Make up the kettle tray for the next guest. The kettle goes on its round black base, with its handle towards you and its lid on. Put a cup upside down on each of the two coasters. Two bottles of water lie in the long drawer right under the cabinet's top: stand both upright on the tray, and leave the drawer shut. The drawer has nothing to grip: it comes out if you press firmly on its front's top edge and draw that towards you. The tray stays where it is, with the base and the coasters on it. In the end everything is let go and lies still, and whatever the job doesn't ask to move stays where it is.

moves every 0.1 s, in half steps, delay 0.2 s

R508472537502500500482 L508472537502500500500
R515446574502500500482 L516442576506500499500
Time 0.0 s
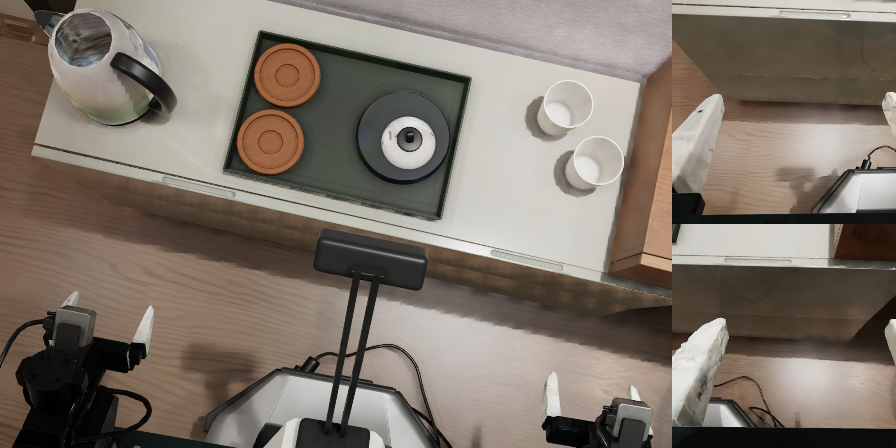C581 R588785239513555583598504482101 L427786266518559579598496480101

R517448584500500500472 L518442586
R515466573498500500481 L515458574502500500500
R513476565498500500490 L512466569502500500500
R509486543 L510474547
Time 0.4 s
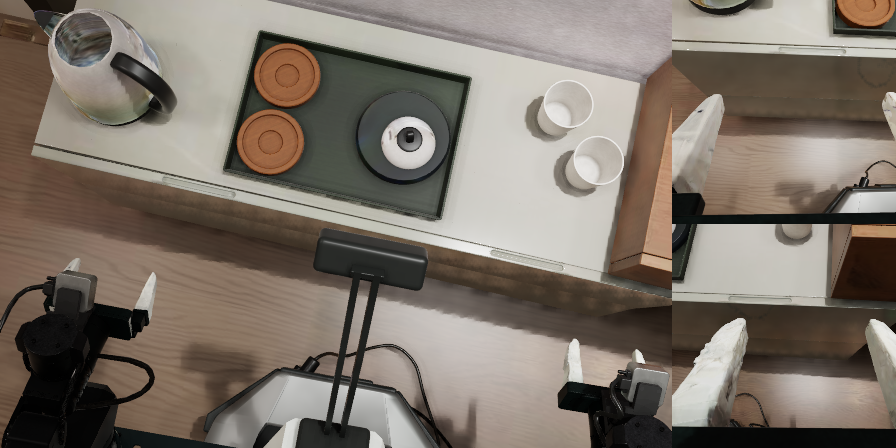C581 R591776252513553584598504482072 L429778278519557580598496480101

R508488549498500500482 L510480549504502499500
R510490561498500500482 L513480563
R511488573500498500490 L513480575504500499500
R506496548 L506488552
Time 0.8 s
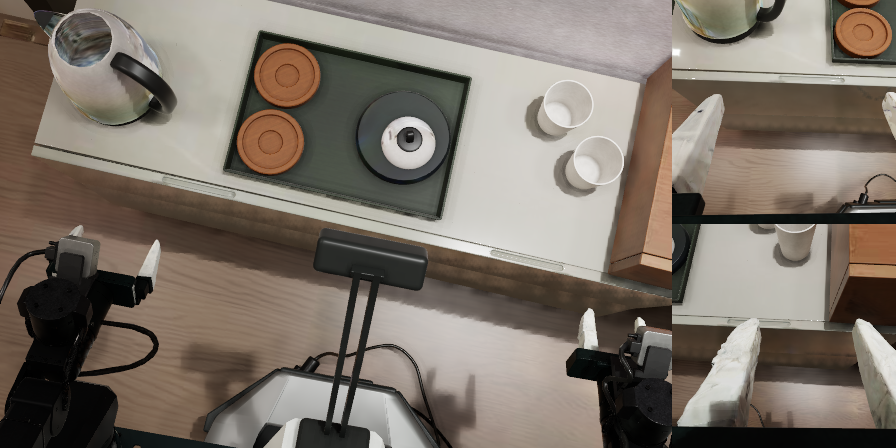C581 R594771264513552584598504482051 L432772290520555581598495479101

R502504549496498501490 L508492551504502499493
R498504562496496501490 L511494565506506499493
R493504577498492500494 L502498581507502503500
R495508548 L501502553
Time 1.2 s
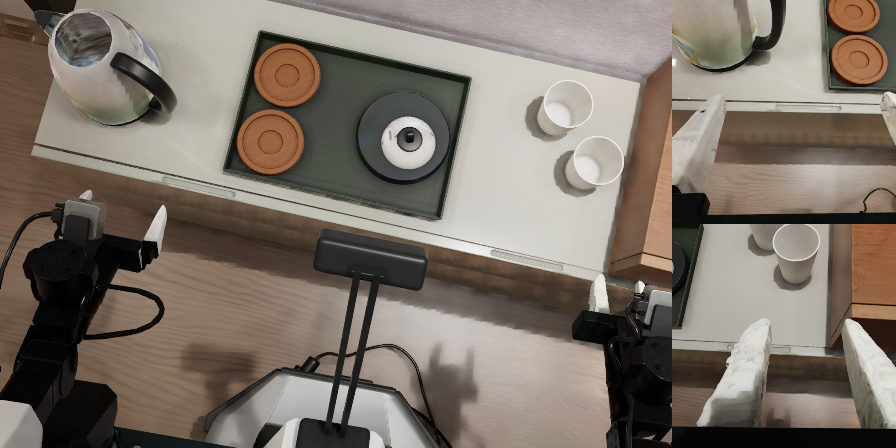C581 R595770273513553584598504483044 L434771300521553582597495478096

R487514548496494501500 L494506548504506501482
R479516557494492501500 L488508560506510501482
R472520571494488501500 L476516574505506503491
R479516547494492501500 L482514551
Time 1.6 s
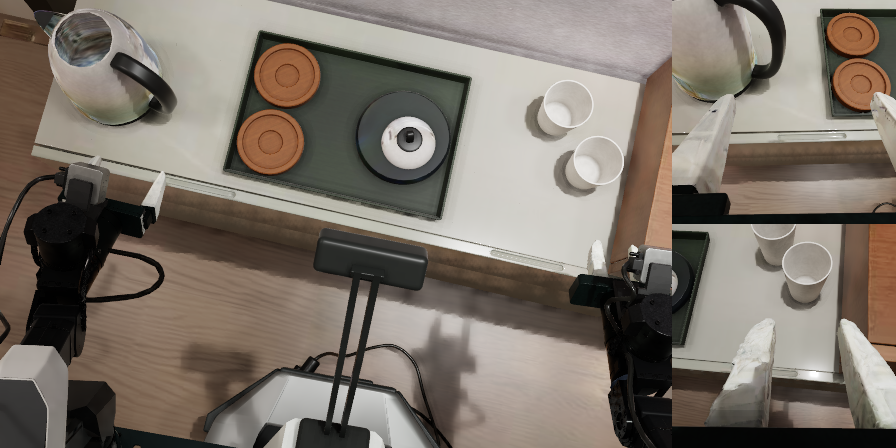C581 R593771285510554584599504486041 L435771311525550583596495473082

R474518542496492501500 L478514541505504503483
R463522550496492499500 L474512544509508502483
R455528560494490499500 L462522553505506505491
R463524540494490501500 L471520537
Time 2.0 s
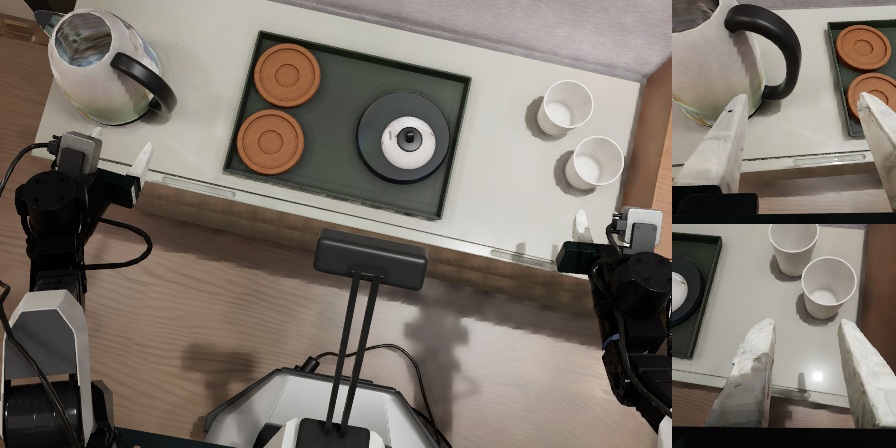C581 R588774297505556583600504491041 L431774322530547583595497468061

R462522536496490501500 L477510525502504502494
R455524542496490499500 L482504520504506501495
R445530550496490499500 L474506524505504503500
R460526533496492499500 L483508516
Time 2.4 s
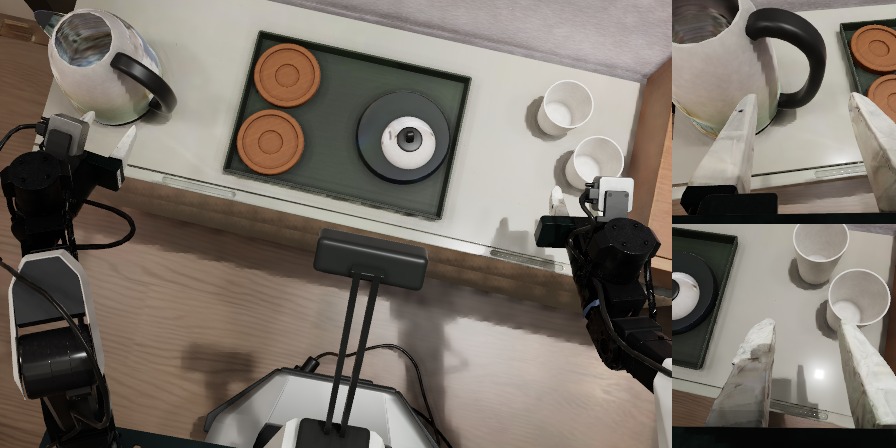C581 R581778306500558581600504497041 L426777328532546583594498465056

R455526528496492499500 L490502510
R447526531498492498500 L497498505
R434528538498488500500 L499496504
R451528522496490499500 L499496504
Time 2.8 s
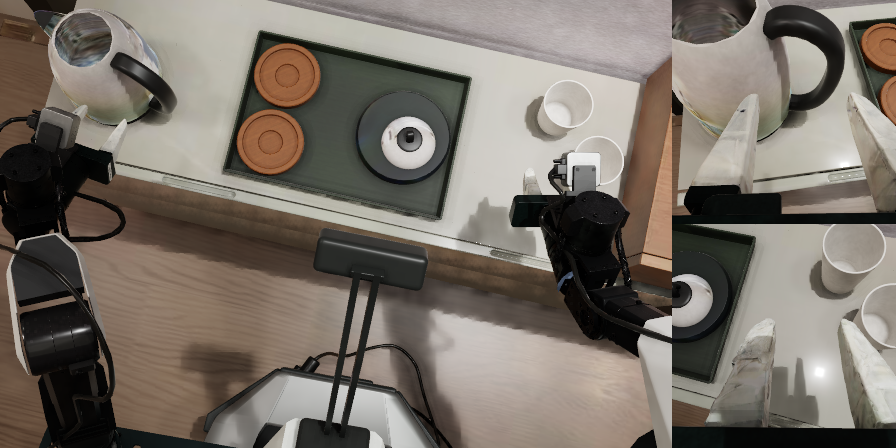C581 R574783312498560580600503500041 L423779330532547582593498465056

R451526518496492499500 L500494502
R441528520498492498500 L500494502
R428528527498490498500 L500496502
R446528515495490497500
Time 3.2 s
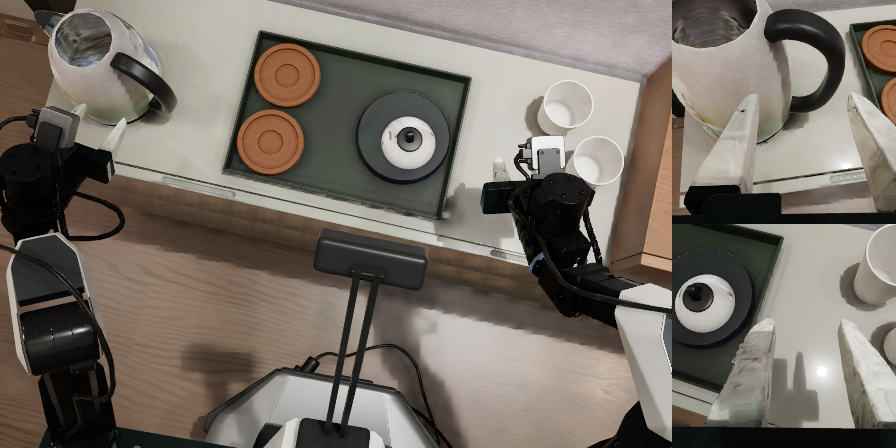C581 R563787318493561579600503506041 L423778330532547582593498464056

R445524511498490498500
R439528510498492498500
R427528513498490498500
R444528505495492497500
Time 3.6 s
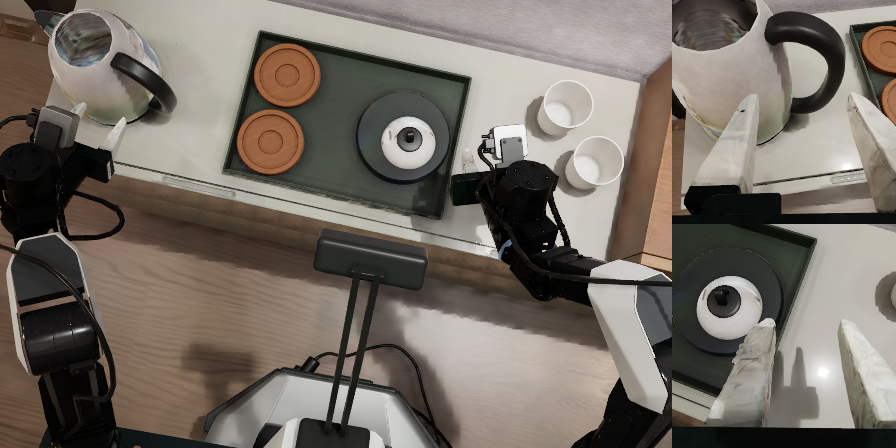C581 R554792321490562578599502510041 L423778330532546583593499464056

R451520502498494498500
R453518501500494498500
R455514501500492498500
R461516500498494498500
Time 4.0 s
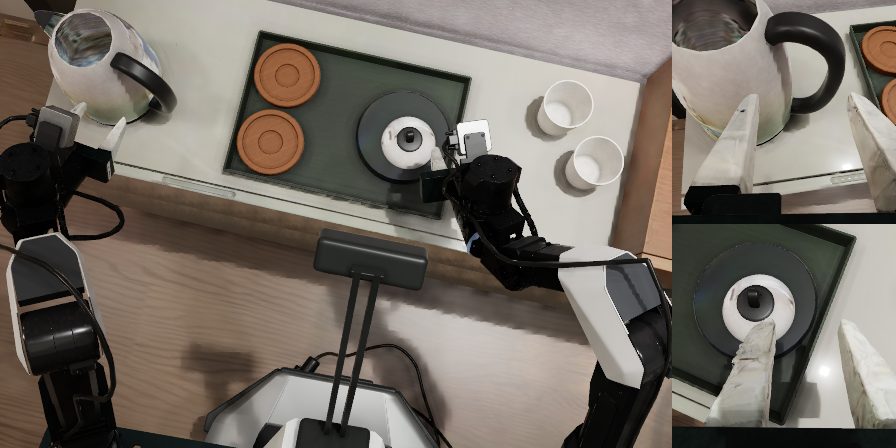C581 R543797323488563577599502515041 L423778330532546583593499464056

R469514498
R477508499
R481506496500496498500
R481506498
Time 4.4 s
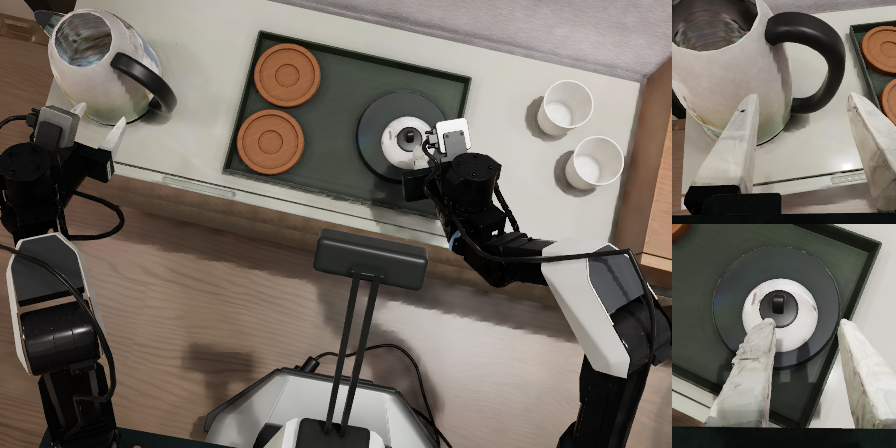C581 R538799324486563576599501517041 L423778330532546583593499464056

R479508496
R479508496498496498500
R481506496
R487504498
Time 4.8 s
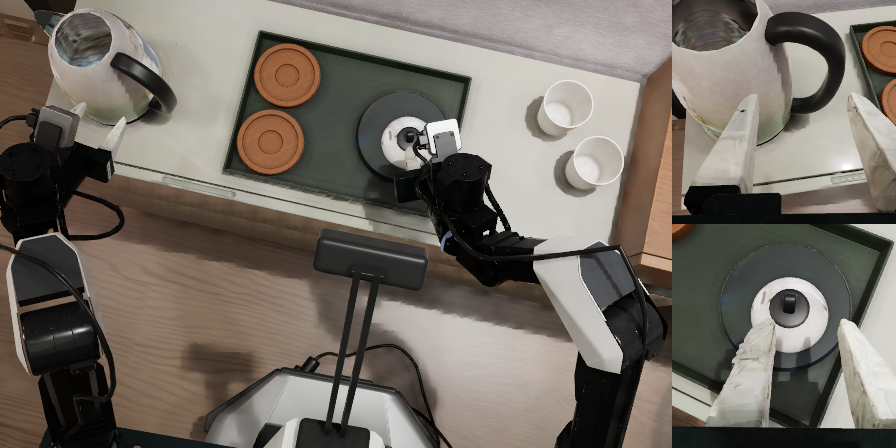C581 R535800324486564576598501518041 L423778330532546583593499464056

R491504496
R493504495
R495502495
R495502495
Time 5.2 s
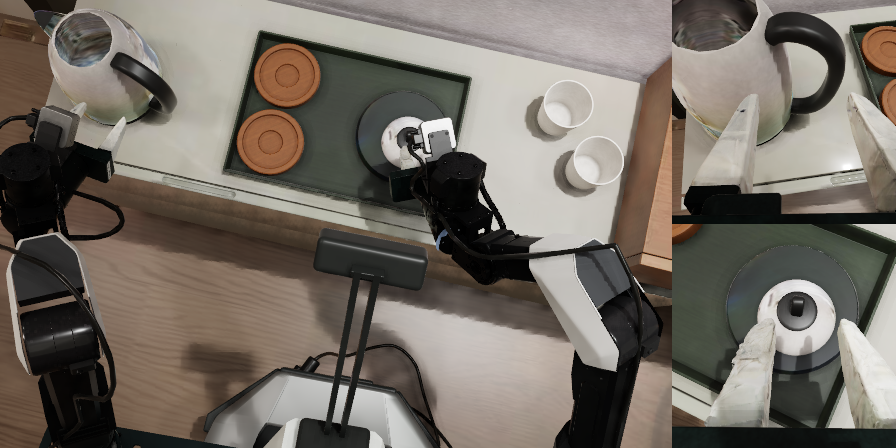C581 R534800324485564576598501519041 L423778330532546583593499464056

R495502495
R497502496
R499502496
R500502498
hold
R499514515500506500500 L518522511496508503495
R498530529500514500500 L537544521493514506495
R497540537500518500500 L548562525488516502500
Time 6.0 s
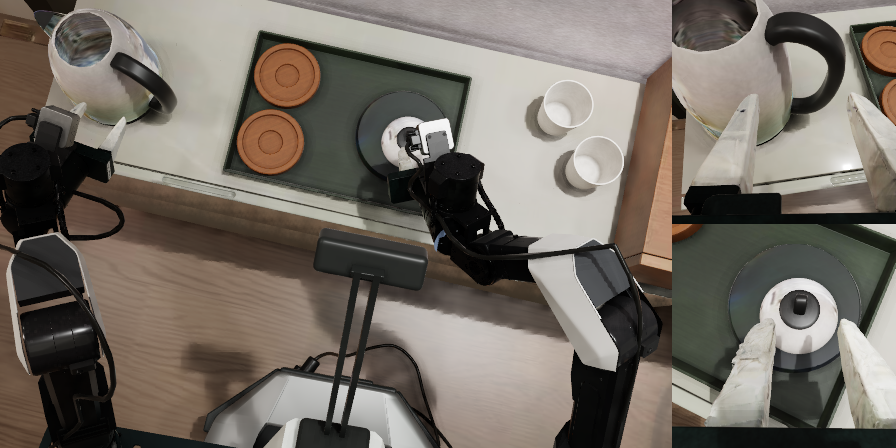C581 R533800324485564575598500519041 L424778331533546582593500463055

R499530527500512500500 L536546515489512498500
R503528526502510500500 L536544517492510500500
R504532528502512500500 L542550526492510502500
R504530530502514502500 L542548526492512500500
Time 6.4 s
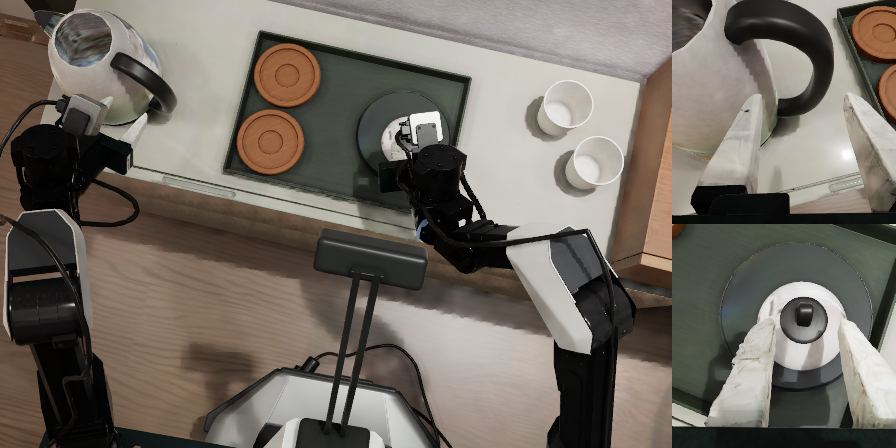C581 R532808329492565576599500511041 L431787335539551577589501454051

R502534518500510500500 L538550527492508500500
R505532513 L538546535494506501500
R506522509 L535540534496504499500
R507514507 L526534529
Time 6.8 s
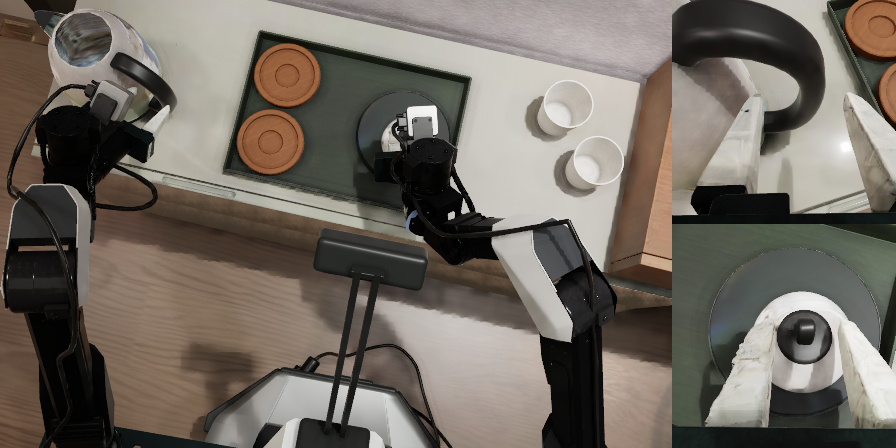C581 R532813333497564576600500505041 L438795342543554573586501449051

R503504505500502502460 L518524519
R505500505500502502460 L513514514
R505496503500502502473 L509508506498500500460
R505492503500502502488 L506504501498500500460
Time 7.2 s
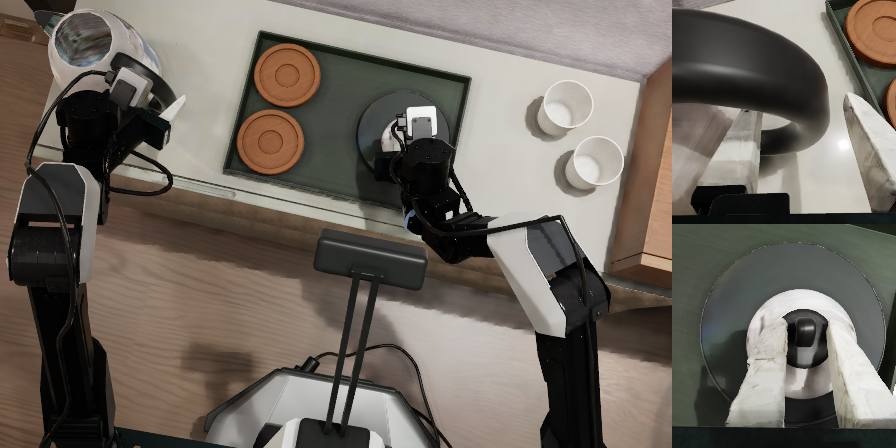C581 R532815333498564576600499504019 L441800346543554572586500448051

R505472503500500502488 L505502497498500500463
R506454501500500500488 L502498498498500500479
R515430503502500502490 L502488498498500500480
R517414505505498503490 L502480498498500500480
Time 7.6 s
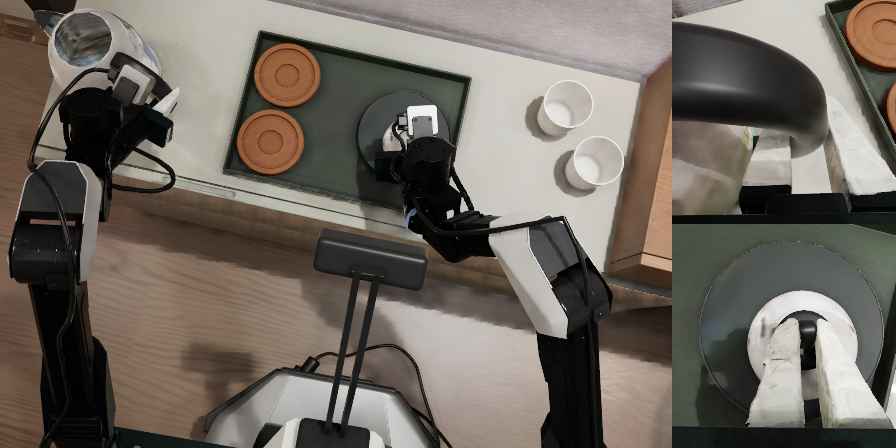C581 R533814333498566575600499504012 L442800347543554572586500448021

R521418504505496503490 L502470500
R537408501505492503490 L512446500504504499490
R552396495503488504490 L520424498506508501490
R561398498503490504490 L534424497513514502490
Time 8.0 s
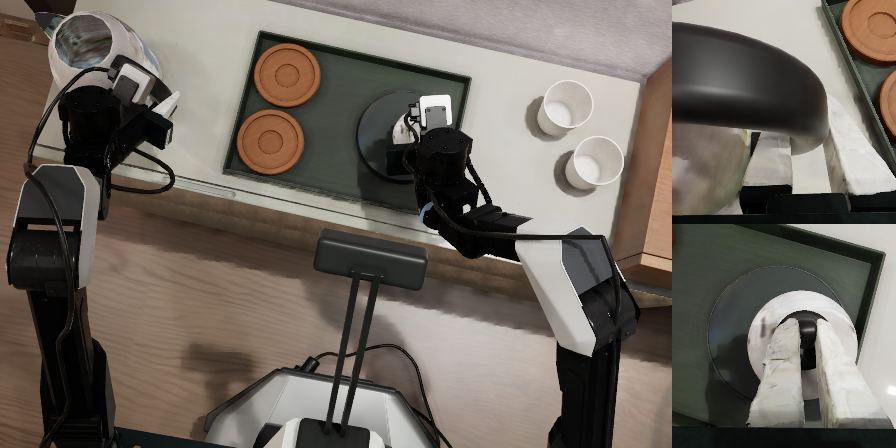C581 R536799332494566575600499509012 L442799344544559568586496449020

R560412502504492501490 L547428501518518500490
R553426499504492501490 L555438497516520499490
R536450499 L540454496512514500490
R537450501502496500490 L546458495514518499490
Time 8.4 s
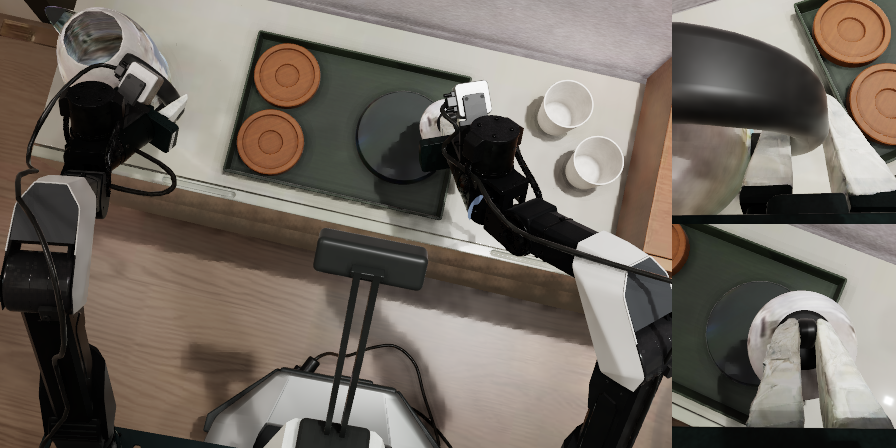C581 R545784331487565575599500517012 L447793341549560564581496442020

R541440500502492500490 L561460488516524499490
R551426500502492502490 L574460483514528499490
R539440502505498503490 L555460491514520497490
R535450503504498501490 L555460491514520497490
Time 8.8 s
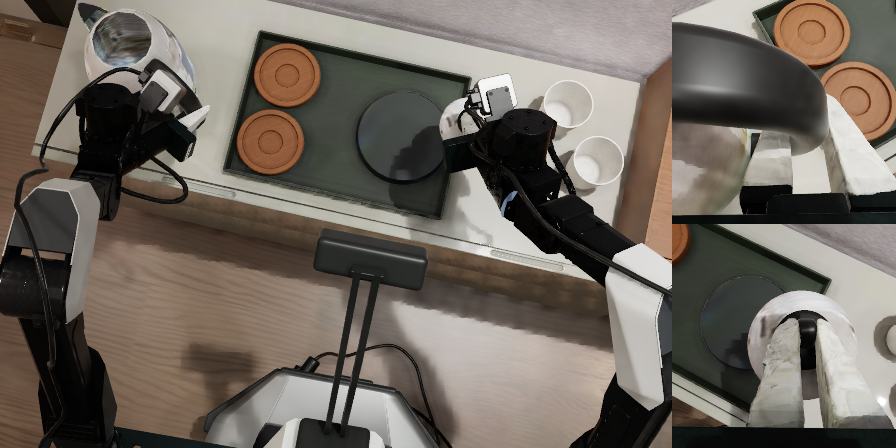C581 R552774329482566573597500524012 L458792336558560556572496430020

R530456498502494502490 L565462487516526499490
R535452499502496500490 L578460480515530495490
R529458502 L580460480515530495490
R521466504505500503490 L577464478513528495490
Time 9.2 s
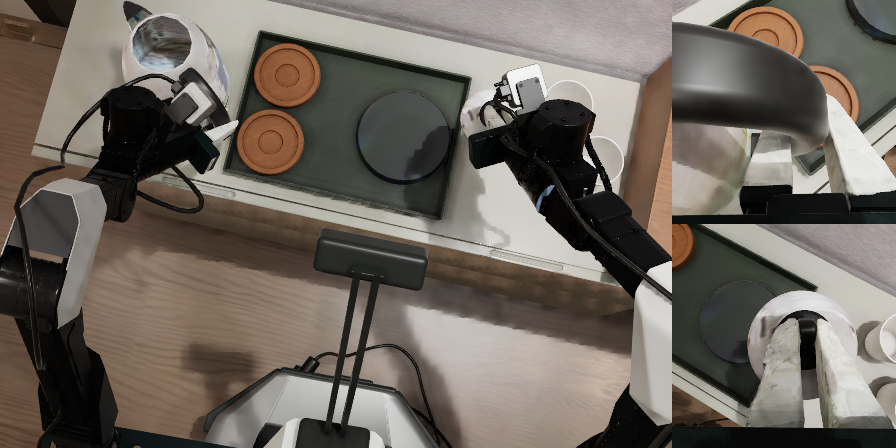C581 R557767329479566572596500527012 L467792331564560548562496422020

R515480501 L579466478511528496490
R511490502 L578466480511528496490
R507490503 L580464480513530493490
R504492501 L580464480513528493490
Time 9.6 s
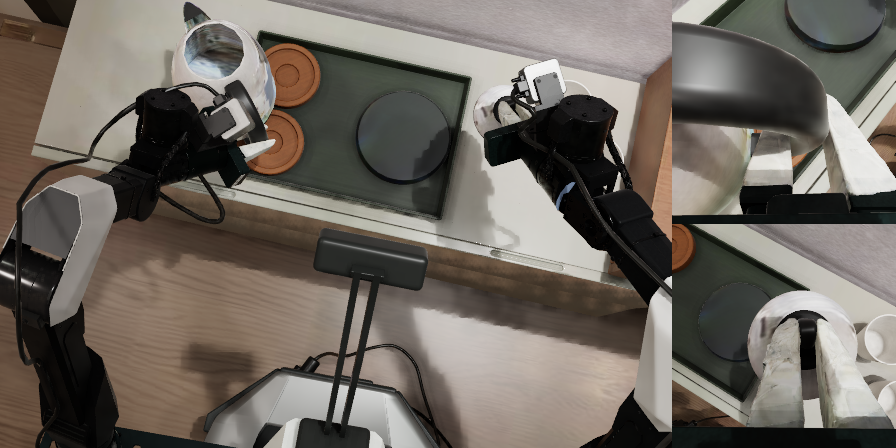C581 R560763329478565572596501528012 L481791324573559535545496411020

R504492501 L580466480513528493490
R504494501 L580466480511528494490
R504492501 L580464480511528494490
R504494501 L579464478513528493490
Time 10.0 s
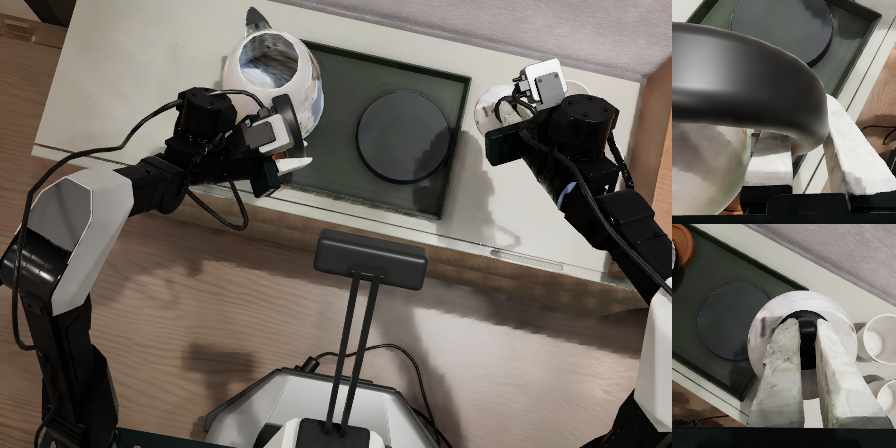C581 R560762329478565573596501528012 L496790317579559518525497403020

R502496502 L581462477513528491490
L581464477510528490490
L581466477510526490490
L581470477509526492490
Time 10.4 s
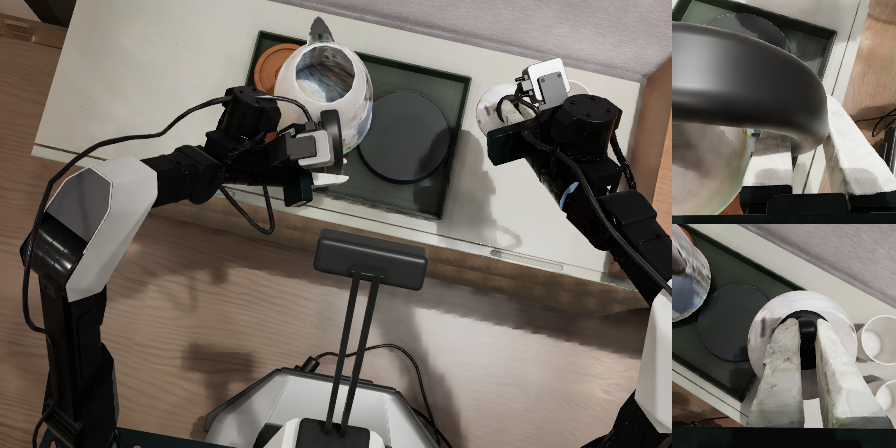C581 R560762329478565573596501528012 L507790311581559505508498400020

L574470481509524492490
L567476488510518490490
L560482492510512490490
L550484494508508490490
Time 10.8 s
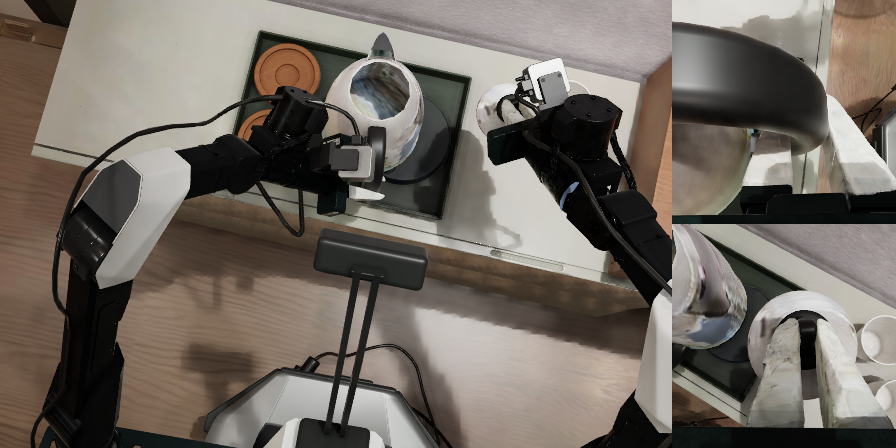C581 R560762329478565573596501528012 L520791305580559491491497400020

L536488499508506490490
L527490505508502490490
L522486510508500490490
L520486506508500490490
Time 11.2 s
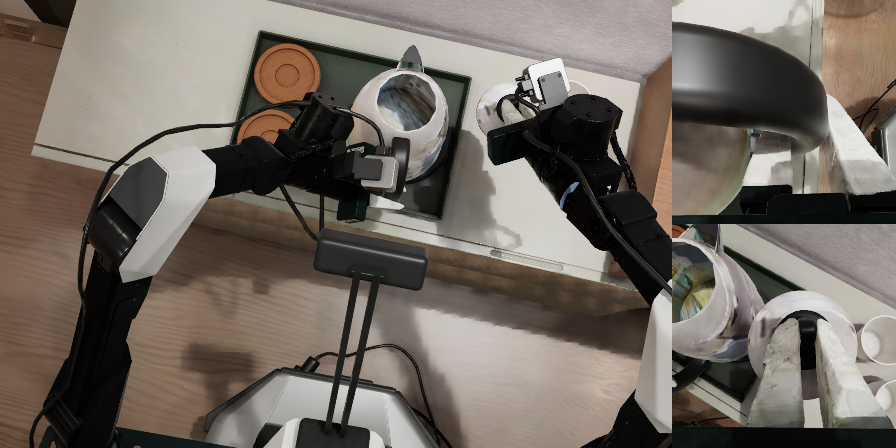C581 R560762329478565573596501528012 L526794303580558487485498401020

L515490505507500493490
L511494504507500494490
L511500502505500495490
L509502502505500495490
